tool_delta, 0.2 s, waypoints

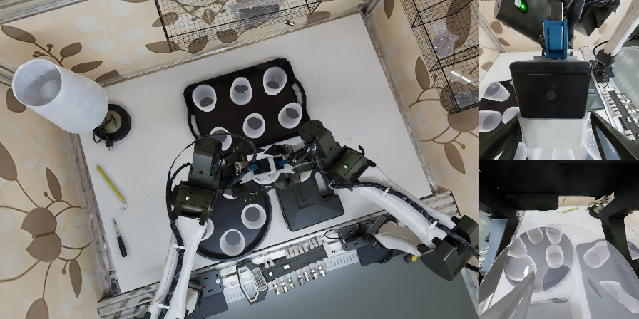R 62 765 56, -86 47 -20, -21 2 98, 69. L 59 712 55, 85 50 19, 23 -2 -97, 94. Camera 974, 0 99 11, 100 0 0

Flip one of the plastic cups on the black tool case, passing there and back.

R499500500500500501459 L500500500500500501460
